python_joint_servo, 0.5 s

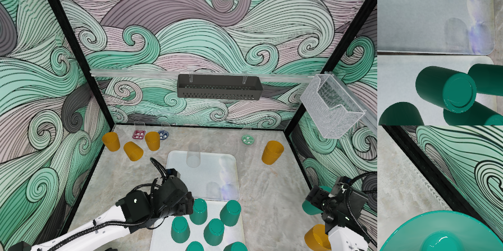R joints -35 59 40 -22 1 0, 255 -489 160, 61 -44 -66, -59 -81 0, 80. L joints -54 68 60 -48 -7 -54, 200 67 190, 44 -39 -81, -6 -91 40, 78. Camera -46 39 852, 69 3 -72, 5 -100 1
right.servo_j([-0.618, 1.031, 0.696, -0.392, 0.009, -0.002])
right.gripper.move(0.080)
left.servo_j([-0.935, 1.188, 1.054, -0.831, -0.126, -0.937])
left.gripper.move(0.078)

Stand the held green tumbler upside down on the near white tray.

right.servo_j([-0.622, 1.023, 0.732, -0.414, 0.006, -0.004])
right.gripper.move(0.039)
left.servo_j([-0.688, 1.152, 0.924, -0.357, 0.302, -1.006])
left.gripper.move(0.079)
